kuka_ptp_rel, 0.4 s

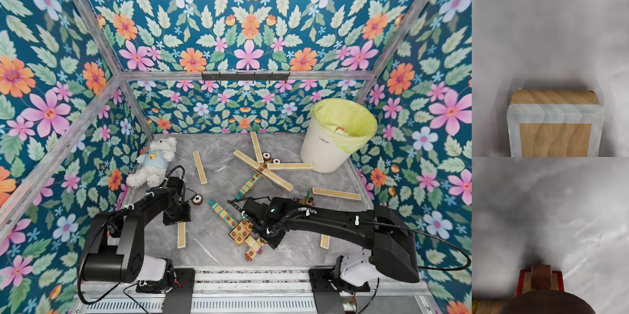R joints 62 94 64 -59 0 103, 134 -55 73, -1 0 -100, -65 -76 1, 50. L joints -2 87 40 -42 1 -12, 220 299 13, 1 0 -100, 18 -98 0, 56. Camera -46 62 799, 62 0 -78, 0 -100 0

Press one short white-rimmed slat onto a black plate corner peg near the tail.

R: PTP_REL {A1 1.84, A2 -0.47, A3 2.87, A4 -1.51, A5 -1.08, A6 6.13}
R: GRIP(7.6)
L: PTP_REL {A1 -0.01, A2 0.08, A3 0.01, A4 0.06, A5 -0.13, A6 0.03}
L: GRIP(0.0)
